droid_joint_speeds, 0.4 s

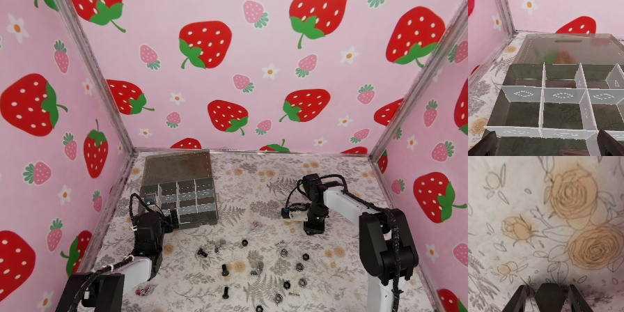R joints 14 120 84 -55 1 -66, 373 -217 13, -1 -1 -100, 98 -19 -1, 41. L joints -1 84 23 35 -13 -4, 376 339 100, 88 22 -42, 23 -97 -2, 95. Camera -55 53 890, 67 2 -75, 3 -100 0

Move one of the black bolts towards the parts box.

[0.00, -0.01, -0.01, 0.01, 0.00, 0.00, 0.56, 0.00, 0.00, 0.00, 0.00, 0.00, 0.00, 0.00]
